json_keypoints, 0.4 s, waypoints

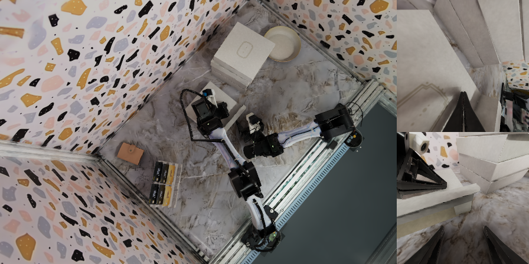R 348 -45 27, 86 -36 -37, -40 -92 -3, 69. L 459 -36 57, -3 -80 -60, -49 -51 70, 0. Camera 367 282 1164, 10 -13 -99, -79 -62 0
{"right": {"points": [245.6, -2.2, 72.0, 366.1, -4.0, 28.8, 330.8, -85.8, 26.0]}, "left": {"points": [462.4, 59.6, 129.5, 454.2, -41.2, 64.1, 464.0, -30.9, 50.1]}}

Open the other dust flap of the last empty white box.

{"right": {"points": [251.9, -5.4, 70.7, 372.2, -9.5, 26.9, 336.2, -91.6, 27.2]}, "left": {"points": [462.4, 58.4, 124.6, 456.4, -40.0, 55.4, 466.2, -29.0, 41.9]}}
